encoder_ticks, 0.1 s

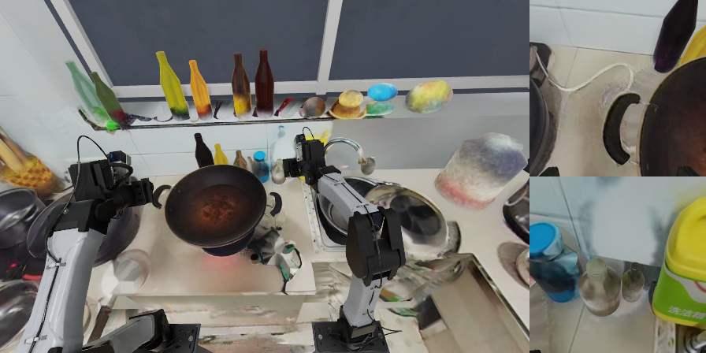R joints 12 105 86 -14 0 0, 531 -163 221, 83 18 -53, 21 -98 0, 92. L joints 10 65 79 -50 1 0, 324 335 326, 80 12 -59, 16 -99 1, 70. Camera -104 -49 812, 69 1 -72, -1 -100 -3
2189,3239,3030,1894,2050,2049,92,2164,2791,2943,1482,2057,2050,70

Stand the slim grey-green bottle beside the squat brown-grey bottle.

2173,3166,2966,1902,2051,2048,92,2164,2791,2943,1482,2057,2050,70
